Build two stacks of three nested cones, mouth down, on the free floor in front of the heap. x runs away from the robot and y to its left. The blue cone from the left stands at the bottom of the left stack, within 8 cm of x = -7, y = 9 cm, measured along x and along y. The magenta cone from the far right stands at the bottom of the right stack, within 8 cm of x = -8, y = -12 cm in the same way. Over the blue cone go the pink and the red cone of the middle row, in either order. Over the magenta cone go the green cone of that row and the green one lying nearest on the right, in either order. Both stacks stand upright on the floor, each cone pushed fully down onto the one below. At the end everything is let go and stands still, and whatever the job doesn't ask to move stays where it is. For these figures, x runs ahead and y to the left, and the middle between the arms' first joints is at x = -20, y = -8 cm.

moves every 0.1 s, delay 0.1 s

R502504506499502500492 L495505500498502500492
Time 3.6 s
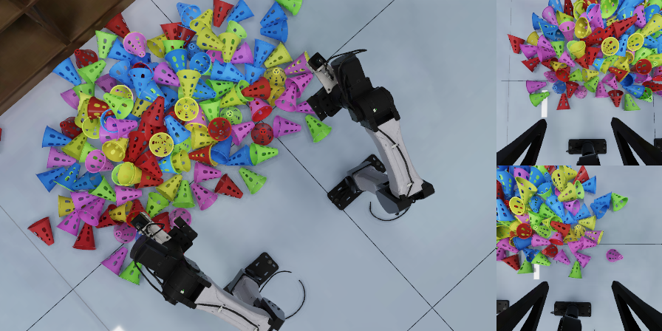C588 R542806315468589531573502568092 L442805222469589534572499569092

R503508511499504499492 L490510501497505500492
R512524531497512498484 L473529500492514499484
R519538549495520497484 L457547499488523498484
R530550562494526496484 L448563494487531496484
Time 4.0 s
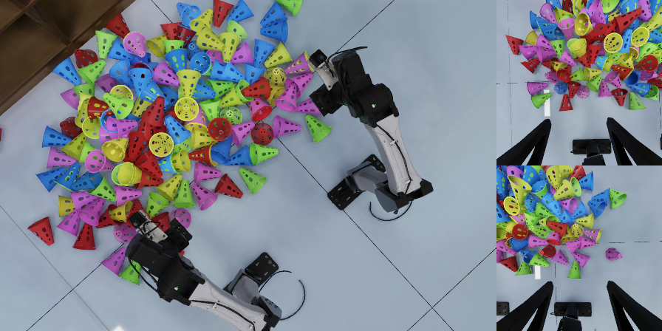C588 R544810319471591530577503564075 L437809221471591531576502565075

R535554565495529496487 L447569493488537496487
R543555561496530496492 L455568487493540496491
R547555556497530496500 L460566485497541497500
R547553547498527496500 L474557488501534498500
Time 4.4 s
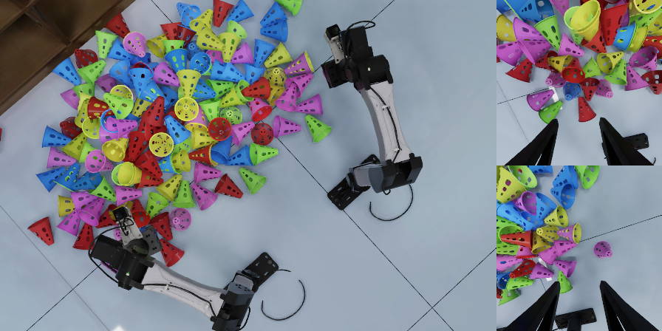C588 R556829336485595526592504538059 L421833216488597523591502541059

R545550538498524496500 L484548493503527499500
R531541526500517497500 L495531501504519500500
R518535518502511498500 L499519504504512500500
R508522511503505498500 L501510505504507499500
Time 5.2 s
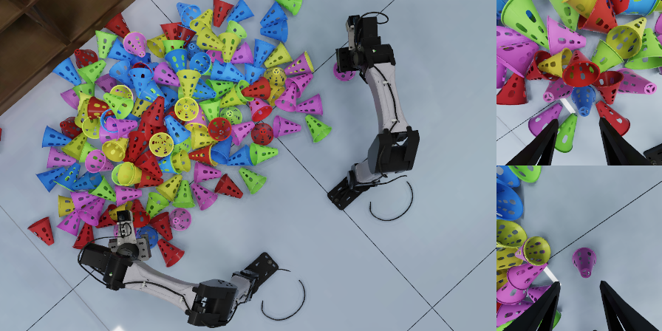C588 R568848347494596526599502515059 L413848212492597525599504515058

R504505501 L508505501502501495500
R504505501 L508505501502501495500
R504505501 L508505501502501495500
R504505501 L508505501502501495500
R504505501 L508505501502501495500
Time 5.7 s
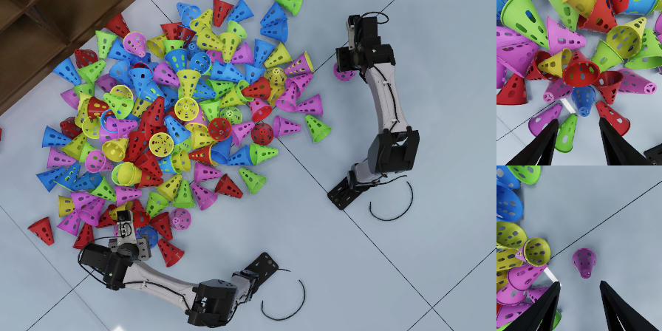C588 R568848348494596526599502514059 L414848213492597525599504515058

R504504501 L507504501502501496500
R503503501 L505503501501501497500
R502502500 L504502500
R502501500 L503502500
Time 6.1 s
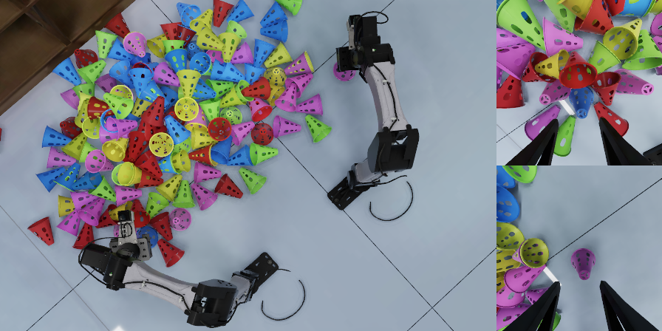C588 R569849348495597526599501513059 L414849213494596526599502514058

L503502500
L503502499
L503501499
L503501499
L503501500
L503501499
L503501499
L503501500
L503501499
R502506506502498500500 L499507500501500499500
R504512511503497499500 L495512501502500501500
R504524512503497500500 L495524501
R503532512503496500500 L495533500
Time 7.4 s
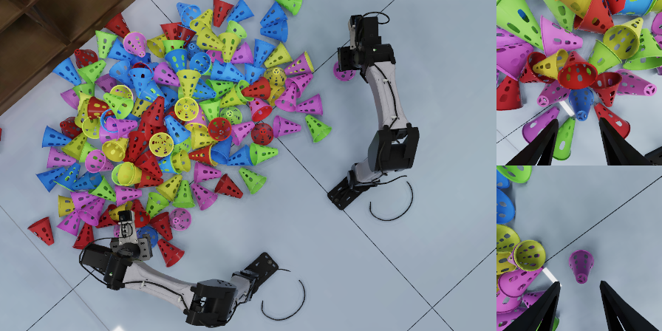C588 R571852349496596526599501512059 L414852213495596527599502514058

R501532507502496500500 L498534500501500500500
R499527505502496500500 L499531499501500500500
R498514504502497501500 L498517500501500500500
R497505503502497501500 L498507500
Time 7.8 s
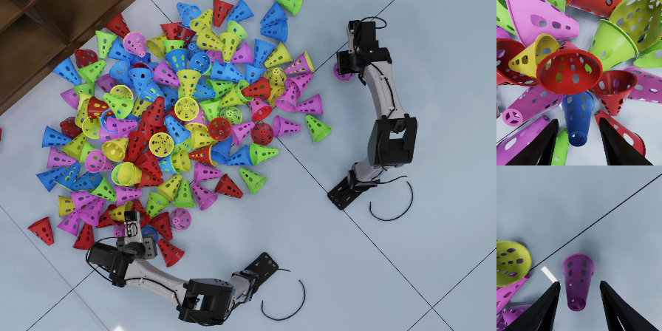C588 R572863349497597524599500513059 L416863212497596527599499514058

R497498503502498501492 L497500501501500501492
R497497502501499501492 L499498501500500501492
R497496501501499501484 L500497500500500500484
R497495501501500501484 L500496500499500501484
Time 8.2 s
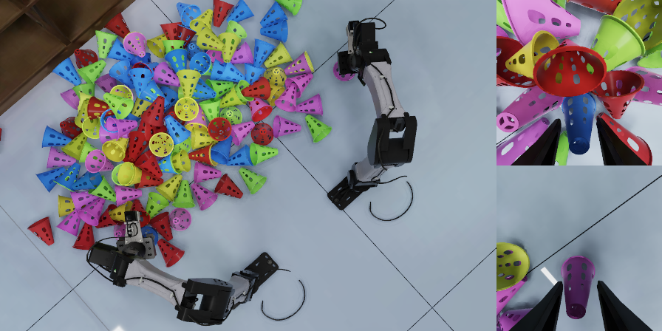C588 R572864349497597525599500513048 L416864212497596527599499514048

R497495501501500501484 L500496500499500501484
R497495501501500501484 L500496500499500501484
R496475499501497501484 L499480496500500500484
R496456498502495501492 L499465492500500499492
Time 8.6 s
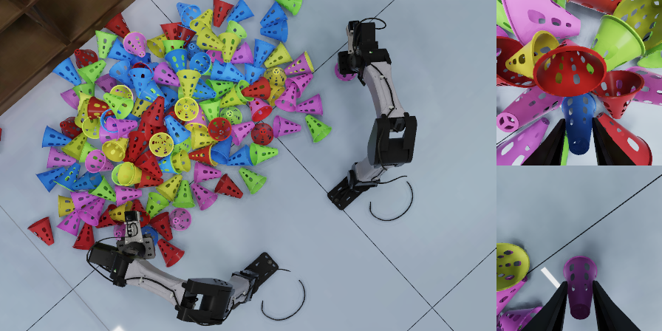C588 R572864349497597525599500512037 L416864212497596527599499514038

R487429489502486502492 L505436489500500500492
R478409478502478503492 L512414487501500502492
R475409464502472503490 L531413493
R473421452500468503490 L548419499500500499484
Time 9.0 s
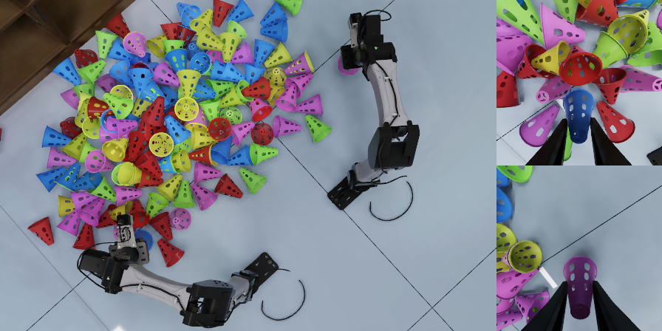C588 R571847350495596529598499521037 L414849210495596527599501515032

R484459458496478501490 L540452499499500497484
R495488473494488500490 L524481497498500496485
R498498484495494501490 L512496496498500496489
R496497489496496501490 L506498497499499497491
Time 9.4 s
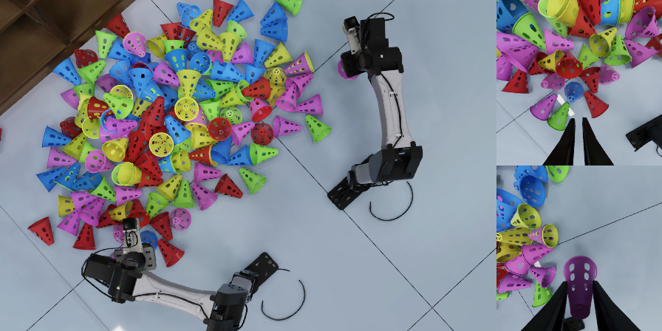C588 R568835343491596527593498537037 L421835209494596528599502514008

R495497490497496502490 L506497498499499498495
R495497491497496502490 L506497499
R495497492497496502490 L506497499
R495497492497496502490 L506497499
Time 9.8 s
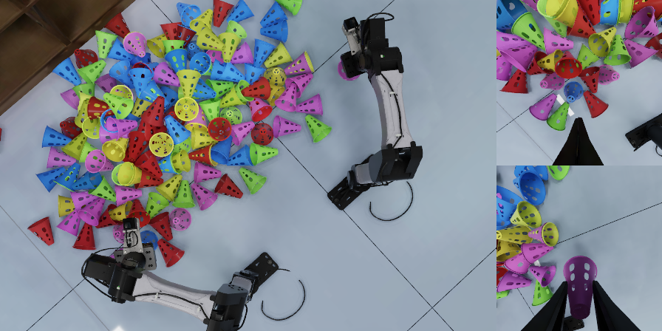C588 R568835342491596526593498538037 L422835209495596528599502514000

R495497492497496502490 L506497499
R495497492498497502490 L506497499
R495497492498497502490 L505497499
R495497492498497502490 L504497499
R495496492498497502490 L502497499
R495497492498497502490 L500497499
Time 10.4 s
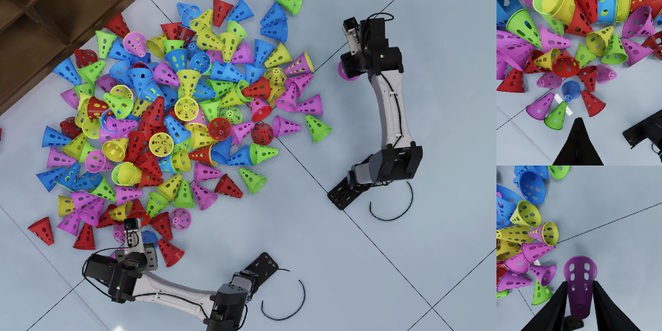C588 R568835342491596526593498538037 L423835209497596527599499514000

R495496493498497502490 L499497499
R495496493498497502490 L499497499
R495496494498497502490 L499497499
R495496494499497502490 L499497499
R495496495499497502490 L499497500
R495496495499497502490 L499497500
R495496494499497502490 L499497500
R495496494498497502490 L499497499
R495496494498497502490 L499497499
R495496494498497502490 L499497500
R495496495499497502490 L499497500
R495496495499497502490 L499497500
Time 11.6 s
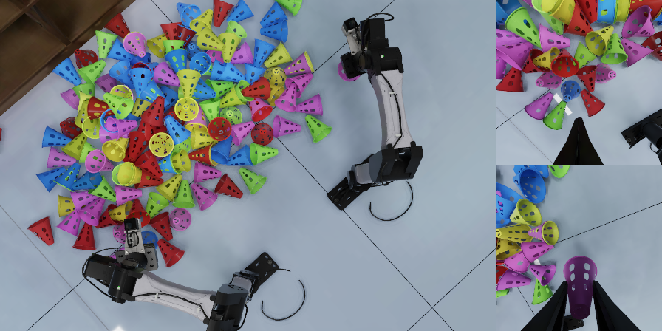C588 R568836342491596525592498538037 L423836209497596527599499515000

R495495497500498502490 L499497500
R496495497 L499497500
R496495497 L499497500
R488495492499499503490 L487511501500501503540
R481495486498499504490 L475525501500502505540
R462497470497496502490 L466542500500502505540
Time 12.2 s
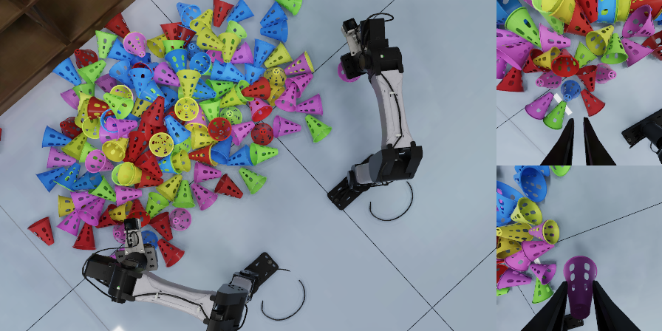C588 R568836341491596525592499539037 L423836209496596527599500515027

R444499455496492501490 L461559498500501503519
R436497442498488500490 L469561497499501501511
R440491439502488499490 L477553497
R445490439505488500490 L486546499500502503500
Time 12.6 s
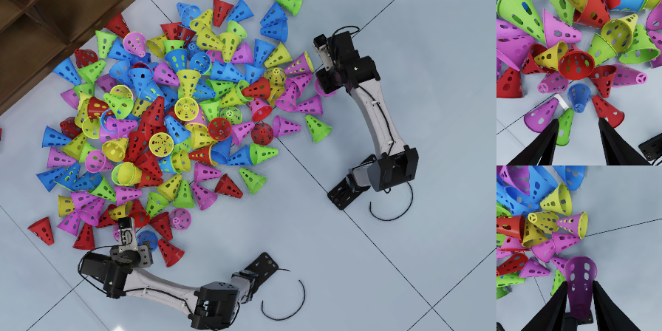C588 R548838328486597518585502552037 L415849209495596526599501515057

R447491439507488502490 L490545500500502503500
R453497436507488504490 L495546499500501501500
R457500434507488505490 L498545499500501499500
R464504431507487506490 L499534498
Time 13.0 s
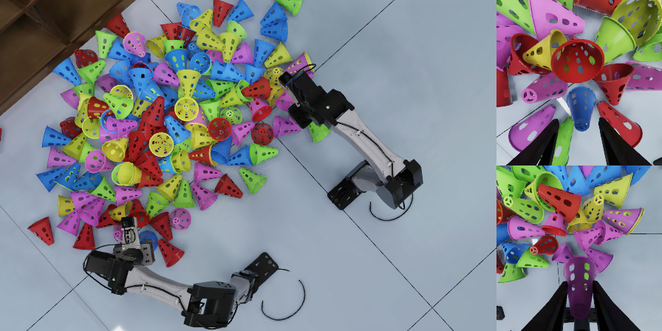C588 R530838305483597516572501570037 L415859208494596526599502515057

R469507429507487507490 L499525498499501499500
R481513427505487508490 L500515500500501499492
R488517426504487508490 L501509502500501498492
R498521429504486509490 L502506503500501498484
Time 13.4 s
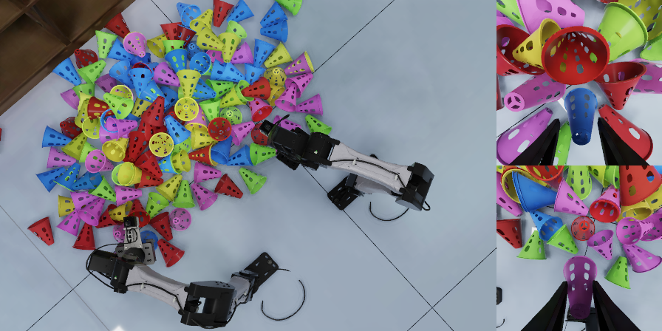C588 R522844277478597513553501585037 L415862208494596526599502515052

R502523430503484510490 L503502505500501498484
R504525449502488510490 L503502503501501498484
R500525466502492510490 L502502503501501498484
R495526487502498508490 L496494499500501498484
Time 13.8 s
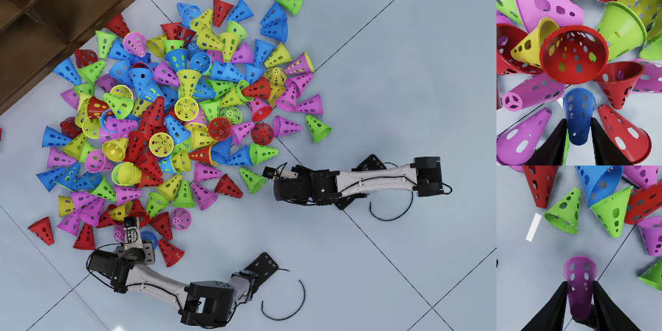C588 R527855254475597507531501595037 L415862208495596526599501515034

R492526496502500506490 L491486495499501497484
R492521501502502505490 L494457498500501499492
R493519502502502504490 L503436500500501499492
R494512502502501503490 L524436501499501497492
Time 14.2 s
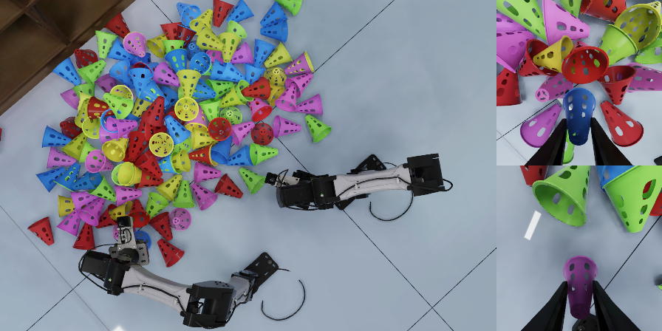C588 R529864251475597507529500596037 L412852209493596527599503515034

R496513502502501503490 L540440502499500496490
R496509502502501503490 L540463500499500494490
R495506502502500504490 L529481501499501495490
R495504502502500504522 L514497500499501496490
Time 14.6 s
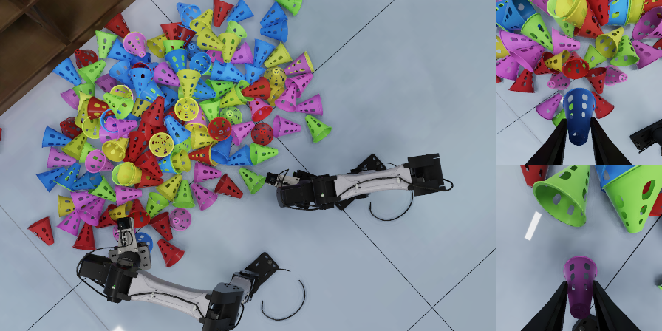C588 R529864251475596507529500596037 L418834209492596527599503515034

R495502502502499503522 L506504500500501496490
R498494502502501502514 L503504501
R497482502502502502500 L501504502
R497463502502502503500 L501503502
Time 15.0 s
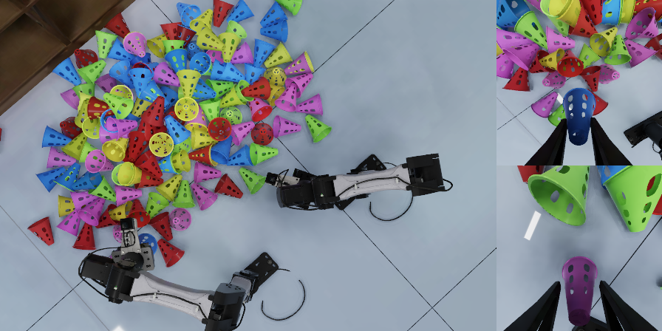C588 R529865252475597507529500596057 L421834209495596526599501515034

R497446502502502504500 L500503502
R498454502502500503500 L500503502
R502471503502499502500 L500503502
R507488503503499499500 L500503502
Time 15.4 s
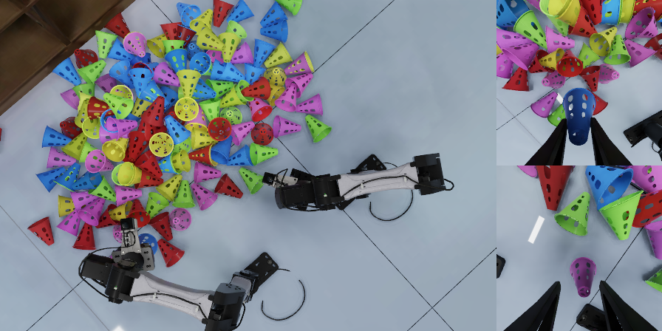C588 R525853251471595507530502595057 L421834209495596526599501515034

R507492503 L500503502
R503491503 L500503502
R501491502502499502500 L500503502
R500490502502499503500 L500503502
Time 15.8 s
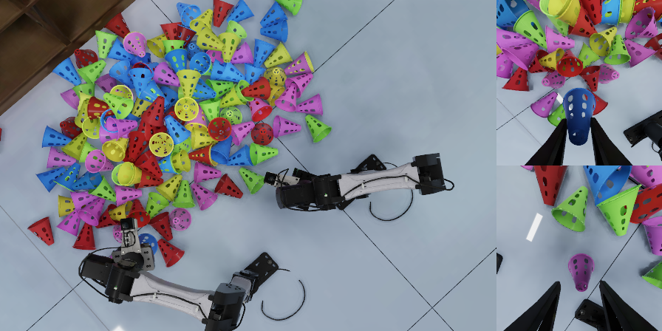C588 R527853251474596507530501596057 L421834209495596526599501515034

R499490502502499503500 L500503502
R499490502502499503500 L500503502
R499490502502499503500 L500503502
R499490502502499503500 L500503502
R499490502502499503500 L500503502
R499491502502499503500 L500503502
R499493501 L500502501
R500497501
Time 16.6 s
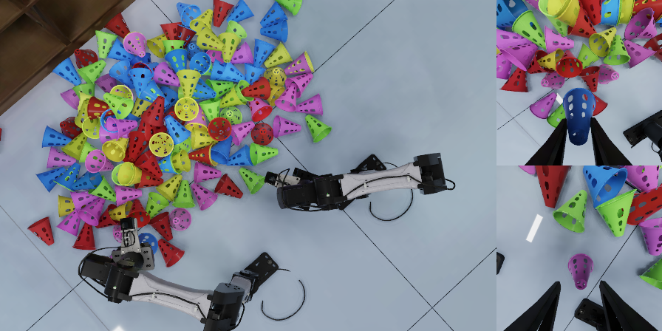C588 R527852252472596508529501596057 L421834209496596527599500515034

hold
hold
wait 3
R499497501496502498500 L504503503500498501490
R499496502492504495500 L507505506499495502490
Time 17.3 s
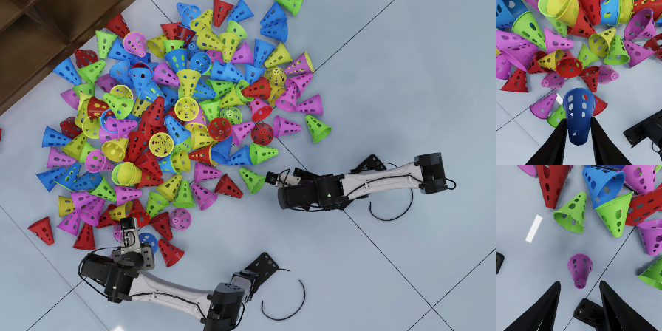C588 R527851252472595509529500596057 L421834209496596527599500515034

R493486507474511492500 L530503514499494503490
R490481510458517488500 L549495519500492506490
R482467518444521494500 L568490517502492509490
R477456516436521504500 L575490512503491510490
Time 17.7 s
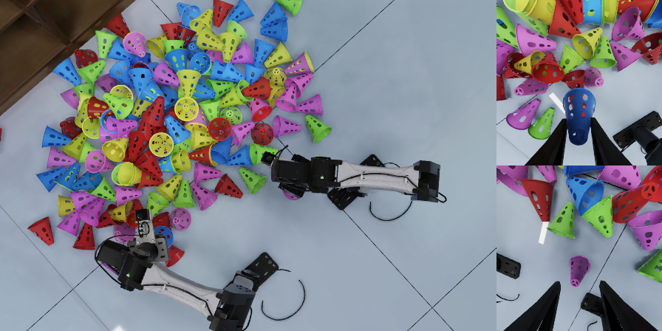C588 R523845261476597494547517587057 L434839215500597526599496514034

R477446521437521516500 L575504502504490507490
R476438525441521525500 L572516496504490505490
R480437530451520530500 L565529488505490504490
R483438535458520532500 L559535486507491505490
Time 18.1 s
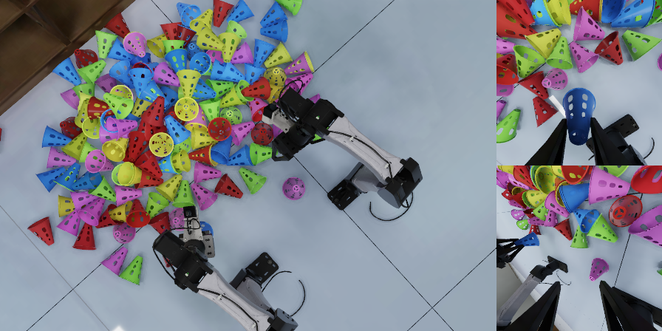C588 R517830277456580459563560549057 L464842217498596529599498513034

R483455520468514526500 L539537488507493505490
R481470507476509520500 L521536493507494506490
R482484494482504514500 L502532500506494506490
R485491493486502509500 L493530504505494506490
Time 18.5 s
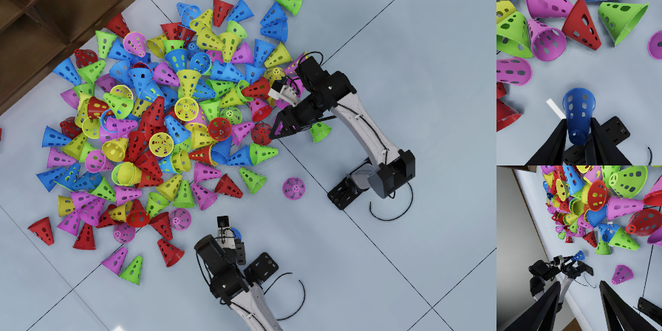C588 R513818286434558452553581524057 L482855211499595532599497512034

R488496495489502507500 L489522506505495507490
R491498496490501505500 L488516506504496507490
R492499498491502505500 L488509506504496507490
R493498498491501505500 L489510504503497506490
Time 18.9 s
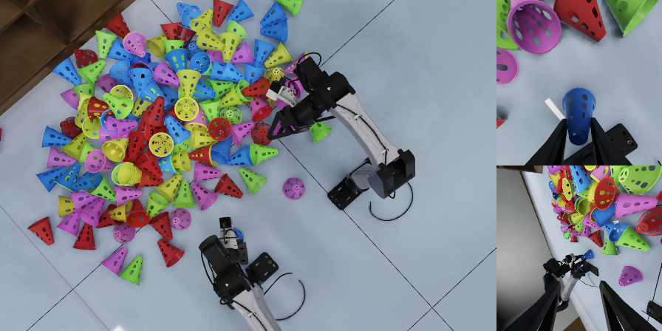C588 R512817285432554450551583521057 L483862211499595533599497514034

R493499498491501505500 L490508503502497505490
R493499498492501505500 L492506503502498504490
R493499498492501505500 L493505502501499503525
R493499498492501505500 L495503502501499503525
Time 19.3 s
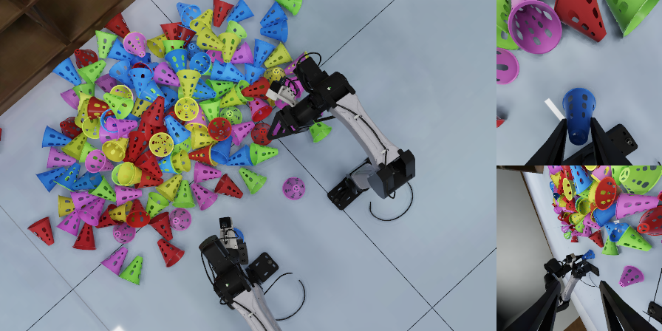C588 R512817285432554450551584520057 L483862211499594533599497514037

R494499498492501504500 L495496499499498503517
R494500498492501504500 L493487499499497504500
R494500498492501504500 L490470502495500508500
R494500498492501504500 L486454507491503513500
